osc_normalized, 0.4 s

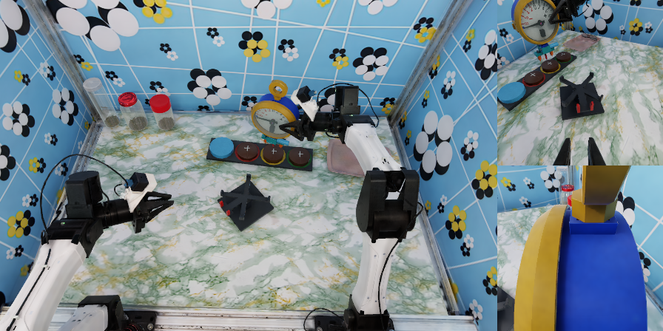R 537 -137 206, 36 87 -35, 93 -37 2, 57. L 254 172 215, 44 -84 -33, -89 -46 0, 15. Camera -93 -31 884, 56 1 -83, 2 -100 1

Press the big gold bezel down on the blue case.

[0.000, -0.018, -0.051, -0.002, -0.003, -0.004, 0.63, 0.000, 0.000, 0.000, 0.000, 0.000, 0.000, 0.67]
